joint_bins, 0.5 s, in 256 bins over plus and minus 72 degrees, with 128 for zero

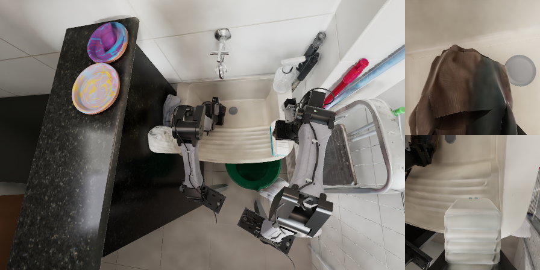R joints 8 113 96 -72 -18 -16, 364 -41 114, -5 31 -95, 40 -86 -30, 38. L joints 22 139 55 25 4 4, 398 299 -153, 49 13 -86, 26 -96 1, 57. Camera 151 -10 876, 10 31 -95, 45 -86 -23

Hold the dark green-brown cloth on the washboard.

128 128 128 128 128 128 0 128 128 128 128 128 128 66
